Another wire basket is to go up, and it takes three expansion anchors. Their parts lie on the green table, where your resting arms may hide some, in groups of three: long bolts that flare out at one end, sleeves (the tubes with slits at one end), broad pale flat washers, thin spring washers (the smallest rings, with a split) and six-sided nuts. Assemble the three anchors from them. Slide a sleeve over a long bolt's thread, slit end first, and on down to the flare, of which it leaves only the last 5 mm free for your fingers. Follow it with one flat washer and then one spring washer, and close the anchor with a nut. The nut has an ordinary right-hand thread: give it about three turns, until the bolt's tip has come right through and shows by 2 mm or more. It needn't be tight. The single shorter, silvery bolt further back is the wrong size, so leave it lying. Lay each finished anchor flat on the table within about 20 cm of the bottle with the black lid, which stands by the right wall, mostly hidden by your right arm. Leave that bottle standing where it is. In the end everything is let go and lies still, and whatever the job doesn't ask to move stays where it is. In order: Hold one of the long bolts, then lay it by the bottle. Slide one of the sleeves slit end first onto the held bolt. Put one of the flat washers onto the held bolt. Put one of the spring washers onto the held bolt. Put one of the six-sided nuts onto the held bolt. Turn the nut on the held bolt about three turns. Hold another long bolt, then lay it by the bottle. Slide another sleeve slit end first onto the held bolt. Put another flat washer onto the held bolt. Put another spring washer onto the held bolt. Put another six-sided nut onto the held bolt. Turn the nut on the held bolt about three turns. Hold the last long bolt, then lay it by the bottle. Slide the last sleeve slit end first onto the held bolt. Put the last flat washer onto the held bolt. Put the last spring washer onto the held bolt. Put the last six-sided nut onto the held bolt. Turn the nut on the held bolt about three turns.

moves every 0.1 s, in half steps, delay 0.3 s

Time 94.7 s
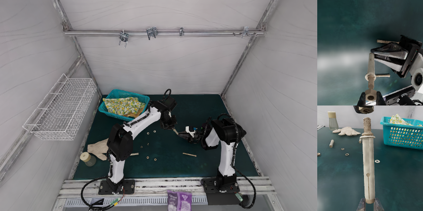C550 R533708358401509514513493599010 L523685356542591505590458507012

L500512497
L498512496
L498510496
L498506499
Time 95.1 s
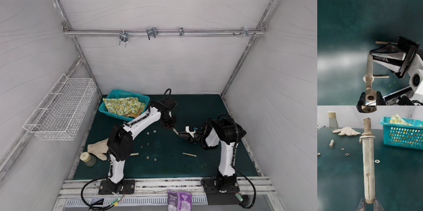C550 R533708358401509514513493599010 L524685357542590505590457507012

hold
hold
hold
hold
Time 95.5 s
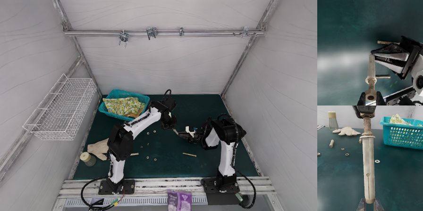C550 R533708358401509514513493599010 L523686356542591504590458507012

L501500498
L503502497
L504504495496488499490
L504504498491478498490
L503504500487470497490
L500504500484464497490
L503504500483462499490
L501502498483462499490
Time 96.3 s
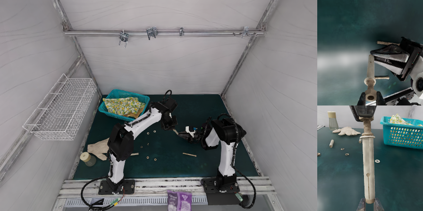C550 R533709358401509514514493599010 L524687356542591505590458514012

L501502498486472499490
L501502498490482500490
L501502498494490501490
L501502498497494500490
